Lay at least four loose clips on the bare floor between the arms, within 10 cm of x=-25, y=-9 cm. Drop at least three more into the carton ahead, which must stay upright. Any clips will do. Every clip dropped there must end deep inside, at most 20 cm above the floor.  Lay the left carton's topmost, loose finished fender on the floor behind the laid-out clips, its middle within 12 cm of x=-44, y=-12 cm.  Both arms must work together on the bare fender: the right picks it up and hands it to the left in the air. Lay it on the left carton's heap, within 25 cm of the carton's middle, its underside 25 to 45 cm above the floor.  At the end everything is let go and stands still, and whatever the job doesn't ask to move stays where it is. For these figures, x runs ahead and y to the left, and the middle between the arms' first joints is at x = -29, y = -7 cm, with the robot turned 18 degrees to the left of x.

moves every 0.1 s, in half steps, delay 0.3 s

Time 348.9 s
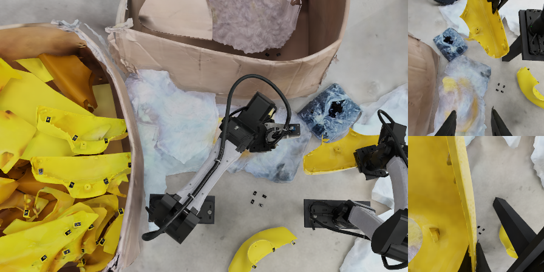C580 R624787277500600496525496403003 L550750292562578499501498400037

R428464556506514501498
R427468553504514501498
R425470551502512500498
R427472551502512500498
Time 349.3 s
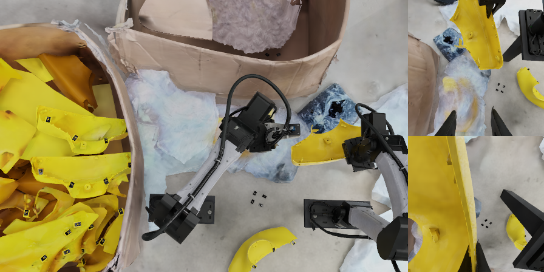C580 R613781283500600499524499403003 L550750292562578499501498400037

R450480540502512500498
R457482536502510502498
R460482532500508500498
R457484536
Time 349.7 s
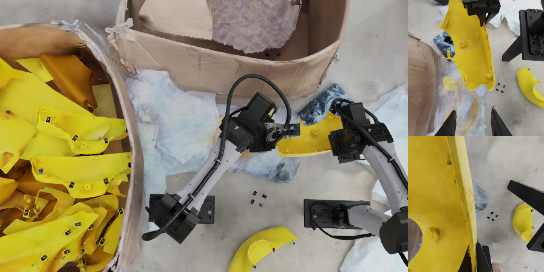C580 R602777288500600499522499403003 L550750292562578499501498400037

R462486532
R469488528
R472490526
R474492525
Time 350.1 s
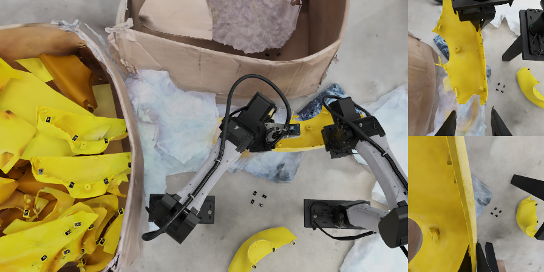C580 R596774291500600499520499402003 L550750292562578499501498400037

R476492523
R478492524
R481494522
R483496521
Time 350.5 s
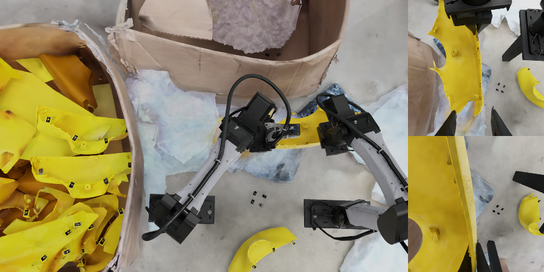C580 R593773293500600499519499402003 L550750292562578499501499400037

R483496519
R485496519
R488496518
R490498516
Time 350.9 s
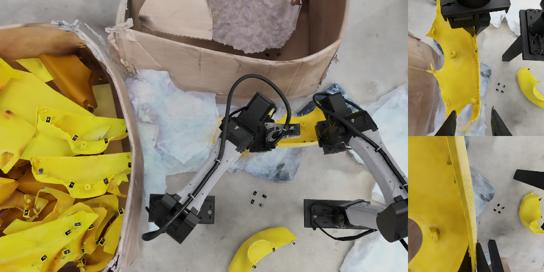C580 R591773294500600499518499402003 L550750292562578499501499400037

R490498516
R490498516
R490498516
R493498513
R496498509
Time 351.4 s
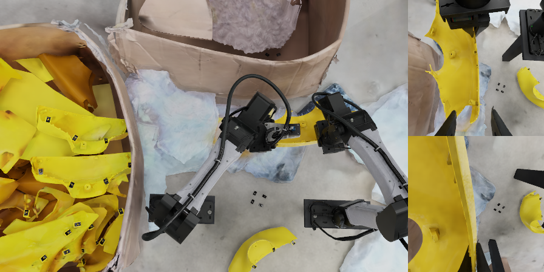C580 R591772294500600499518499402003 L550750292562578499501499400037

R499500506
hold
hold
hold
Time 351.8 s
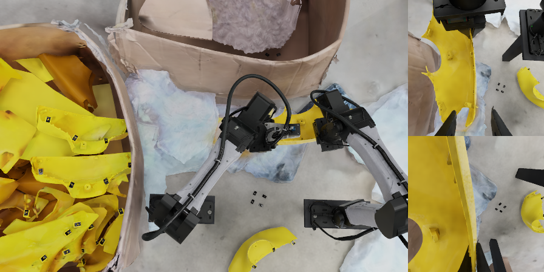C580 R590772296500600499518499402003 L550750292562578499501499400037

hold
L517524498502502500491
L536548496502502498491
L541574489
L536588484490500506500
L530578486492498506500
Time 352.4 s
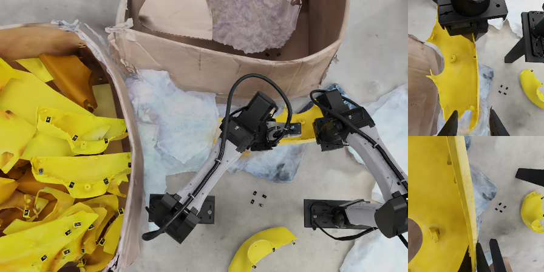C580 R590772296500600499518499402003 L554750294565576503500504400029

L523564487492496506500
L517554487492496506500
L512546490492496506500
L506542491494498507500
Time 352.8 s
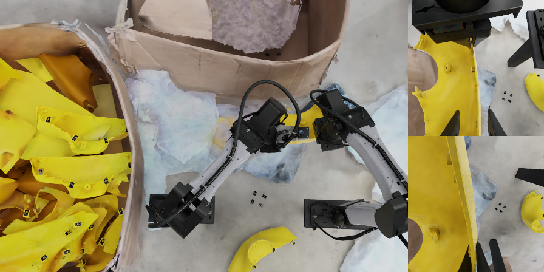C580 R590772296500600499518499402003 L561761293565576501499503400029

L500534490495498505500
L496528491497498505500
L498526489497500505500
L502528490497500505500
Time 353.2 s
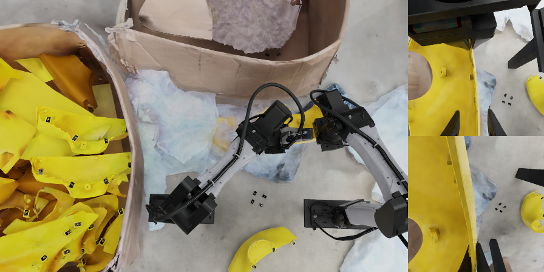C580 R590772296500600499518499402003 L564765293565576501500502400029

L504532491495500505500
L500532490495500505500
L498532489495500505500
L498530489495500505500
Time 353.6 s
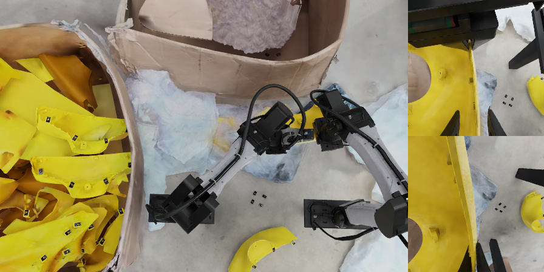C580 R590772296500600499518499402003 L566766293565576502500502400029

L498526489497500505500
L494524488497500505500
L492520490497500505500
L492520490497500505500
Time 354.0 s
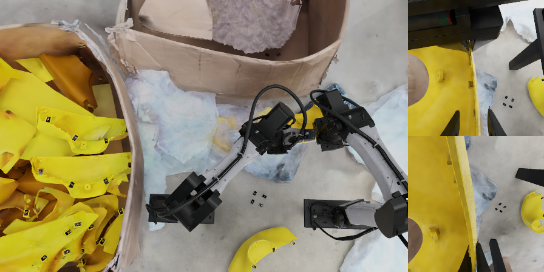C580 R590772296500600499518499402003 L567768293565576501500502400029

L492518490497500505500
L492518492497500505500
L494516492497500505471
L495510495497500503471
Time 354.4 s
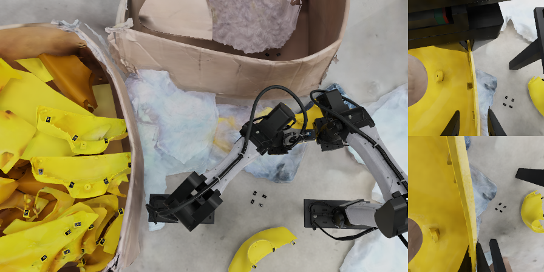C580 R590772296500600499518499402003 L567768293564577501500502400029

L497508495498500502491
L497506495
L497506495
L497506495
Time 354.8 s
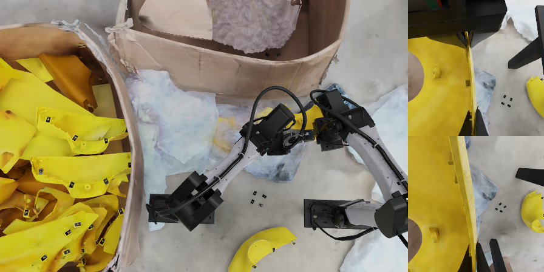C580 R590772296500600499518499402003 L566769293563577501502500400003

L497506495
L497506497
L497504497
L497504497
L497504497
L497504495
L498504498
L498504498
R500498500502500500538 L497504497
R500498500502500500538 L497504495
R500498500502500500522 L502496500
L515474514504494493498
L515470514502494492498
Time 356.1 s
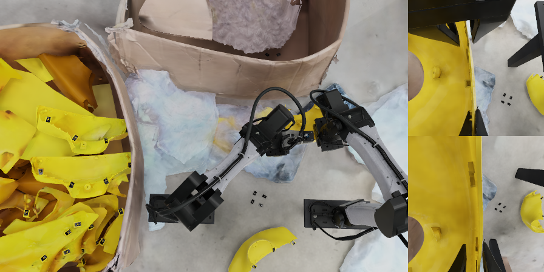C580 R590773296500600498519498402039 L564774290560580498498499400002

L515472514502494492498
L513472513502494492498
L512476511503496495498
R506472499502502500500 L508482508
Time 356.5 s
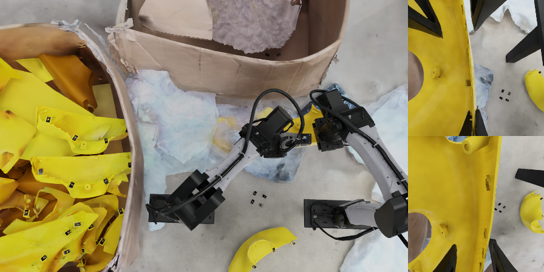C580 R590772296500600499519499402039 L564774291560580498498499400002

R513444499505502503500 L505488503
R514418503509502504500 L502492502
R513430507511502505500 L500496500
R528440504511500505500 L500496500
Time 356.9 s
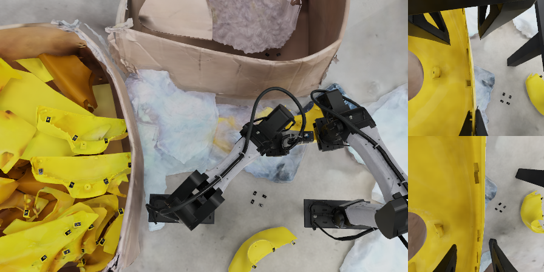C580 R590769295500600499519499402039 L566771292562578500500499400002

R548446496507498504500
R559438495511498505500
R541450499509496504500 L498496502
R546466494509494506500 L474480506497496495498
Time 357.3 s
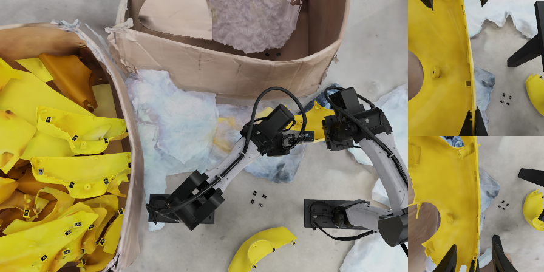C580 R595758296498600506516506402039 L566771292562578500500499400002

R559478491507492506500 L448464511495494493498
R573478486509492506500 L432454511492492490498
R571480483509490506500 L426456512492492490498
R567484482506488508500 L427464506490494492498
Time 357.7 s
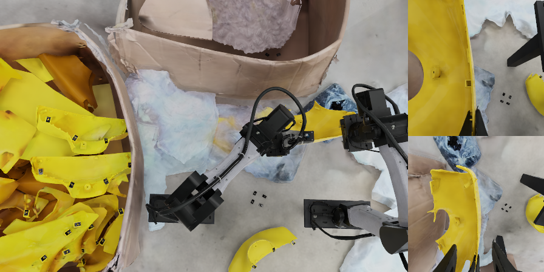C580 R605750296497599514514515402039 L563768292563578501502499400002

R563488483506486508500 L428466502488496491498
R544490487505486507500 L447474500492498492498
R520494492503486507500 L454462504494496488498
R505496495503488507500 L454450506496492489498
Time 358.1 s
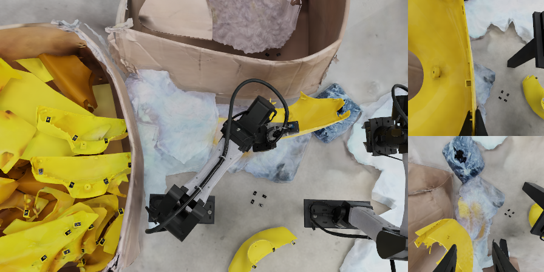C580 R619746294496598521512521403039 L550760296565576503511495401002

R502494498503490507500 L446438512499488487498
R502496498501494506500 L460446514501490488498
R498496500501494504500 L462446512501490488498
R496496499499496504500 L459446511498486489498
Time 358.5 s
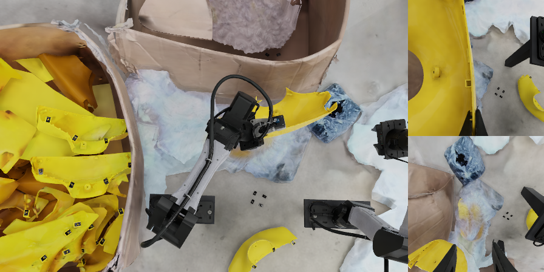C580 R623745293494597522516523404039 L541753297567574506518492402002

R496496499 L452438514500484490498
R496496501 L462446512502486490498
R496498501 L469452509500488492498
L474464506495490493498
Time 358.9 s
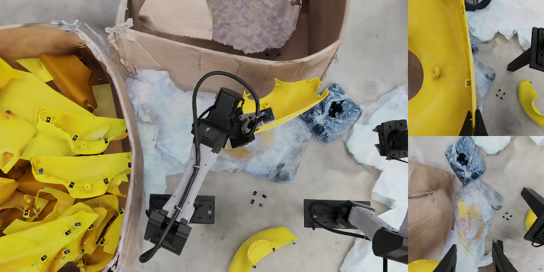C580 R623745292493597522517523404039 L534743300569571514527493404002

L475468509495490493498
L480472508498490491498
L483476504498492491498
L485482503495494493498
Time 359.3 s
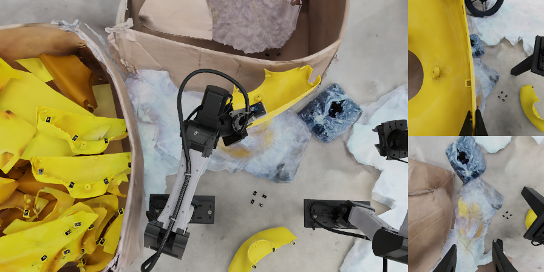C580 R622744292492597523518524404039 L528735301569569520533494406002

L487486503495494495498
L489488504495496495498
L489488502495496495498
L489488504495496493498
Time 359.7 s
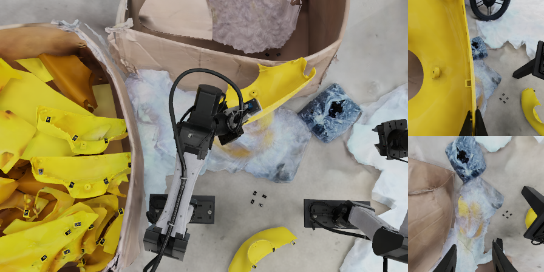C580 R622745292491597522518523404039 L526732302569568524537495407002

L493490503495496493498
L496494501495498495498
L500498498495500495498
L500500500495500495498
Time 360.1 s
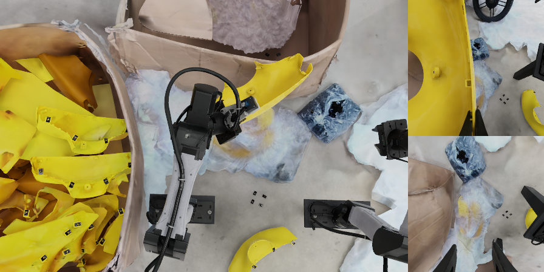C580 R622745292491597522518523404039 L524730303569567526540495408002

L500502500495500495498
L500502500495500495498
hold
L500504500
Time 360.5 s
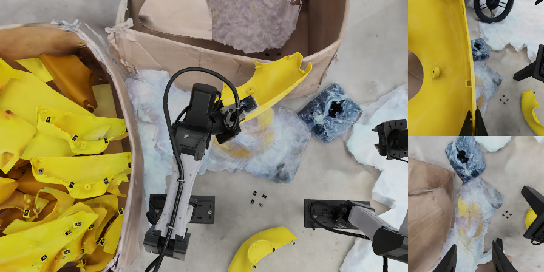C580 R622745292491597522518523404039 L524729303569567526540494409002

L500506500
L500506500
L500506500
L500508502
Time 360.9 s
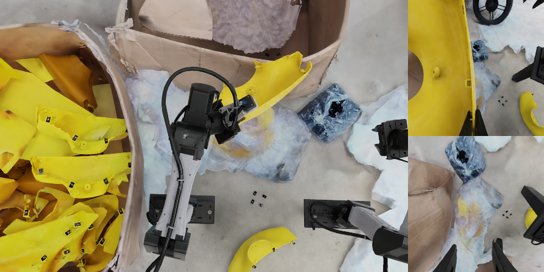C580 R622745292491597522518523404039 L524728303571566526540493409002

L500508502
L500506502
L500506502
L500504500
hold
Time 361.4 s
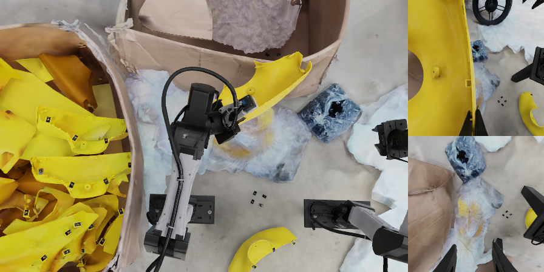C580 R622745292491597522518523404039 L524729303571566525540492409002

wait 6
L478490505500490500498
L457476511502480500498
L428454519505466497498
L410428525511456496498
L402408525517452496498
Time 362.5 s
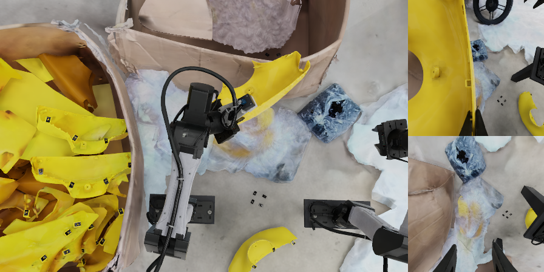C580 R622745292491597522518523404039 L522729303570567526542491410002

L401406523517450496498
L406424516513454497498
L413438513511458498498
L429450507508466500498
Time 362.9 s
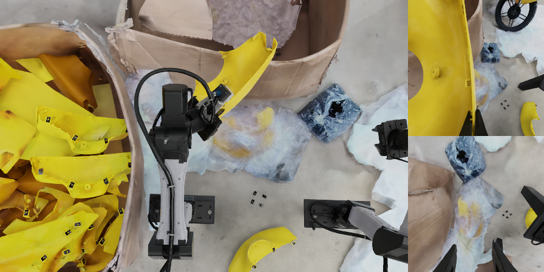C580 R622745292491597522518523404039 L505720308561564545565491425002

L429454505508466502498
L423456503508464502498
L430460503508466502498
L426464500505464503498
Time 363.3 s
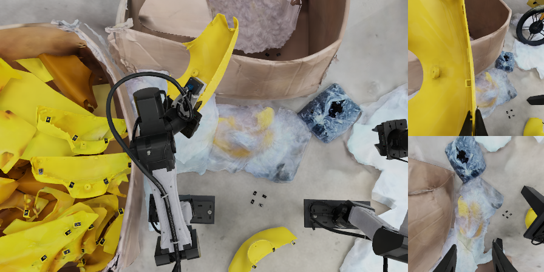C580 R622745292491597522518523404039 L492714310551563559580490441002

L423466497503462503498
L413468497503458503498
L408472498503458503498
L408476498501458504498
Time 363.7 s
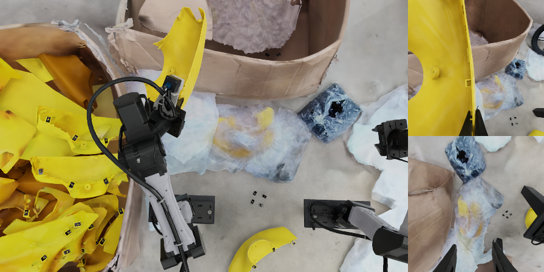C580 R622745292491597522518523404039 L479710311539562568590490458002

L408480498501458504498
L407482496499456504498
L405482493499454504498
L403482495501454506498
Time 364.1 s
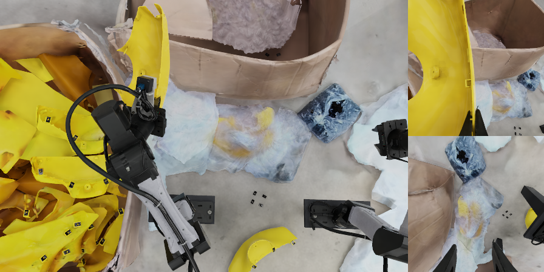C580 R622745292491597522518523404039 L465708310522562575597490479002

L401482492501454506498
L400484488499454506498
L399484484499454506498
L415484485499462506498
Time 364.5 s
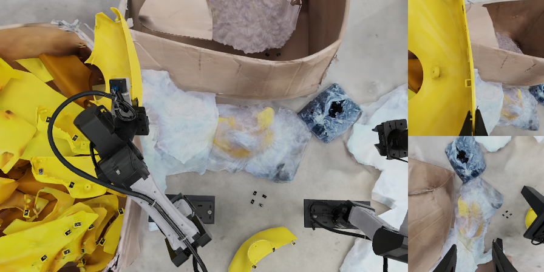C580 R622745292491597522518523404039 L450708309505564577599490502002

L416482481499462506498
L413482478499460506498
L415482477501462506498
L412484472499462506498
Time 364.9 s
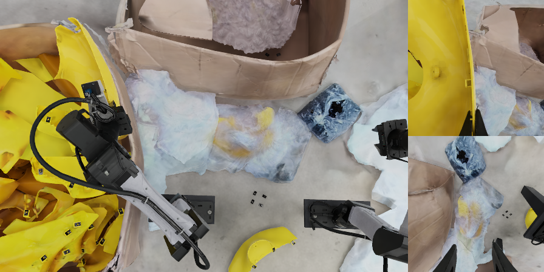C580 R622745292491597522518523404039 L437708307490566574597489523002

L411482468497460505498
L411482466496462507498
L413484460496462507498
L412486456495462505498
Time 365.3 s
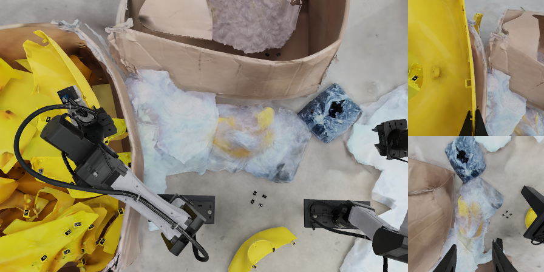C580 R622745292491597522518523404039 L424708303476567570590489541002

L410486453495462505498
L411488449495462505498
L416490444493464505498
L419488443493464505498
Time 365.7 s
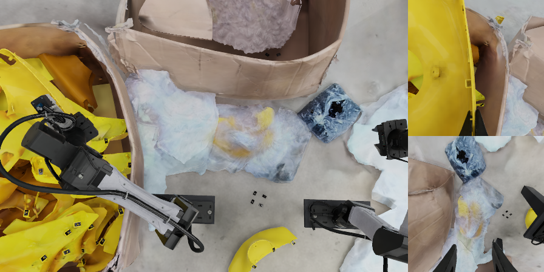C580 R622745292491597522517523404039 L410708297464569563581490557002

L419488439493466505498
L422490437493466505498
L423490433493466503498
L425492434491468502498
